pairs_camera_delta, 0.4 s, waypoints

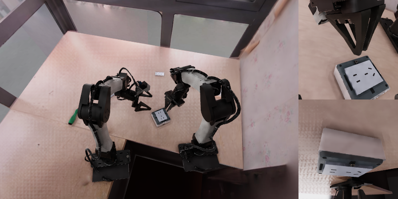R 100 51 860, -41 73 55, 67 65 -37, 15. L 2 13 861, 92 33 23, -8 71 -70, 94. Camera 865, -2 -48 -88

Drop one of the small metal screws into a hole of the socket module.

R: position x=+5 y=-10 z=-14 rotation rx=+0.1 ry=+0.0 rz=-0.1 grip=-1 | L: position x=+0 y=+0 z=+0 rotation rx=+0.1 ry=+0.0 rz=+0.0 grip=+1
